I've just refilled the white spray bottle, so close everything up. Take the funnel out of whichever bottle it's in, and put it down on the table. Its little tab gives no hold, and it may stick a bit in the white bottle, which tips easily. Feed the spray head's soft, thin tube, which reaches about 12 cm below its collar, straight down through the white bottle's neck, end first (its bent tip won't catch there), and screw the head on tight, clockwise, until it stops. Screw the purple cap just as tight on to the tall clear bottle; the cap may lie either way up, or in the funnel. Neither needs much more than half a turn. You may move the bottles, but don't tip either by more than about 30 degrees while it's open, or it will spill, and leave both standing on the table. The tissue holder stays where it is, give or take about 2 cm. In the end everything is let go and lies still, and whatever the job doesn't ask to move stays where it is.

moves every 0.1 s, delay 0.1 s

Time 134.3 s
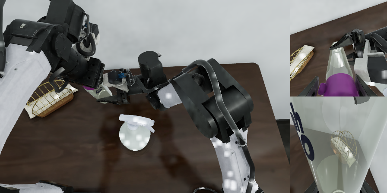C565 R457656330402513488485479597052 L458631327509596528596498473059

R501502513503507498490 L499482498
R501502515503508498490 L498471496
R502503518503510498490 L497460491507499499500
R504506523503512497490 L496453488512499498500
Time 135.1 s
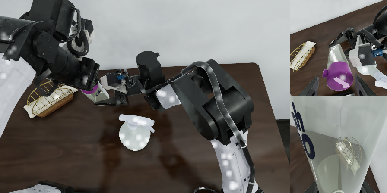C565 R456653326402510481479477595052 L458619320511594532596499471059

R506514534490515497490 L495479490507498499500
R506515537486515498490 L496488495504498500500
R507519541482516498490 L497491496503498500500
R509528542479517496490 L498491497503498499500
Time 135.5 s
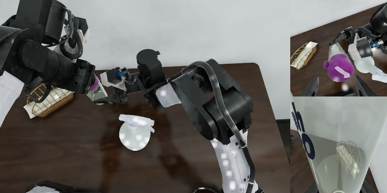C565 R456649327403505478477480595052 L457616318511593536596499471059

R510532541477517495490 L498491497503498499500
R508531538482517495490 L498491497503498499500
R506530536487517496490 L498491497503498499500
R505528535491517496490 L498491497503498499500
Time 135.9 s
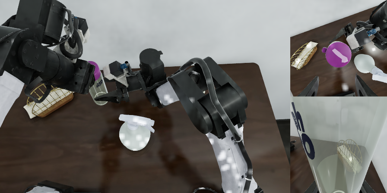C565 R457651328403503476476494597052 L457616318511593536596499471059

R505528535492518495490 L498491497503498499500
R506526535494518495490 L498491497503499499500
R506525535495518495490 L498494498
R506525535495518495531 L499496500
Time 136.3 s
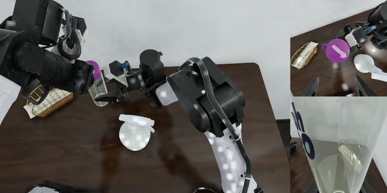C565 R456652328403503475475496597052 L457614318512592538596500471059

R506525536495519495531 L499497500
R506525535495519495518 L499498500
R506527534494519495500 L499498501
R506527534494519495500 L499498500
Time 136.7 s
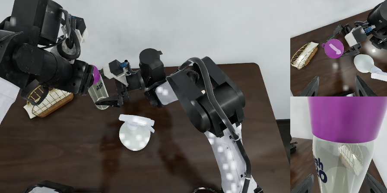C565 R456651328403502475475496597081 L457614318512592538596500471059

R507527534494519495500 L499498500
R507528534494519495500 L499498500
R506528534494519495500 L499498500
R508528535494520494500 L499498500
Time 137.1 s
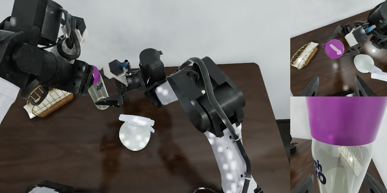C565 R456650328403502475475495597081 L457614318512592538596500471059

R509529535494520494500 L499498501
R520527536494523492500 L499498501
R530526537495526491500
R541522535496528490500 L500498500
R542519534498528489500
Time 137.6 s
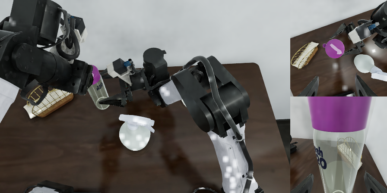C565 R462651330402505479479500598081 L457614318512592538596500472059

R538520532499527489500
R531519530499524490500 L500498500
R525519529499523491500 L500498500
R522519529498521491500 L500498501
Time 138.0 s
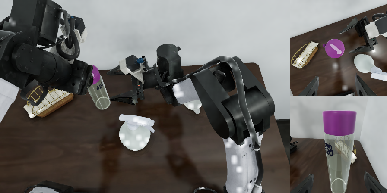C565 R469647331401507485485498599081 L456614317512592538596500472059

R520521529497521491500 L501498501
R519522528497521492500
R518524527496520492500
R517526527495520492500 L500498501
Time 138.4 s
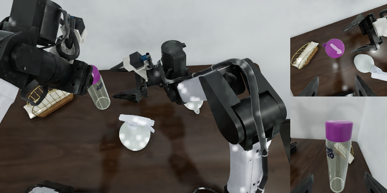C565 R472644331401508487487497599081 L456614317512592538596500472059

R517525527495519492500 L501498501
R517524526495519492500
R516525526496519492500
R514527525496518492500
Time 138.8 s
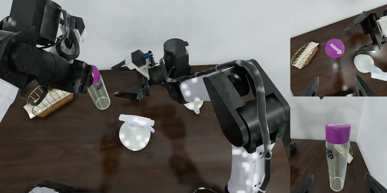C565 R473642332401508488488497599081 L456614317512592539596500472059

R513530525495518492500
R513531525495518492500
R513531526495518492500
R513531525495518492500
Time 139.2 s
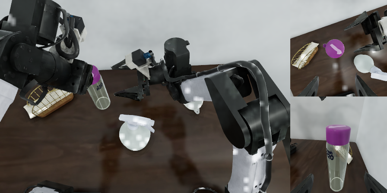C565 R473641332401508488488496599081 L457614318512591539596499472059

R513531526495518492500
R513531526495518492500
R513531525494518492500
R513530526494518492500
R513530526494518492500
R513530526495518492500
R513530526495518492500
R513530526495518492500
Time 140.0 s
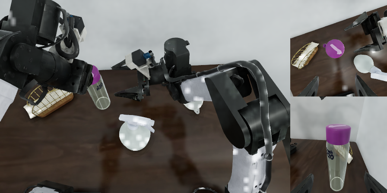C565 R473642331401508488488497599081 L457614318512591539596499472059

R513529526495518492500
R513529526495518492500
R513529526496518492500
R513529526496518492500
R513529526496518492500
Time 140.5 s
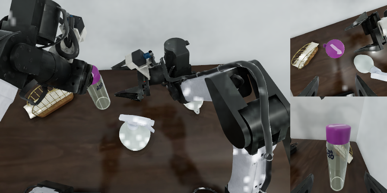C565 R473642331401508488488497599081 L456614318512591539596499472059

R513529526495518492500
R513529526495518492500
R513529526495518492500
R513529526495518493500
R513529526495518493500
R513529526495518492500
R513531526494518492500
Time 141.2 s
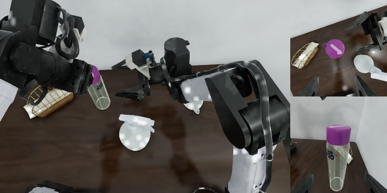C565 R473641331401508488488496599081 L456614318512591539596499472059

R513530526495518492500
R513530526495518492500
R513530526495518492500
R513530526495518492500
R513530526495518492500
R513530526495518492500
R513530526495518492500
R513530526495518492500
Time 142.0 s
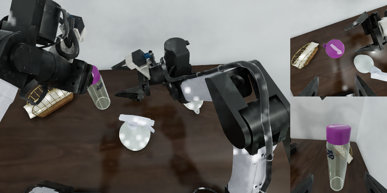C565 R474642332401509489489498599081 L456614318512591539596499472059

R510527525496517493500
R506523522497515494500
R503520519498513495500
R502519518498512495500
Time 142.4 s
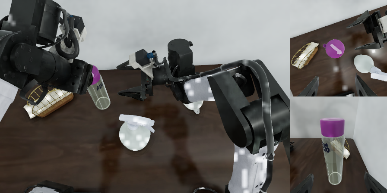C565 R476644334401510493493499600081 L457614318512591539596499472059

R502519518498512495500
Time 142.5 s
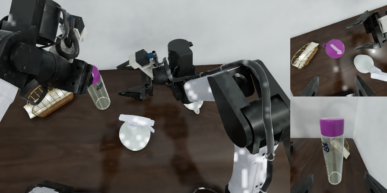C565 R476644334401510494493499600081 L457614318512591539596499472059

done
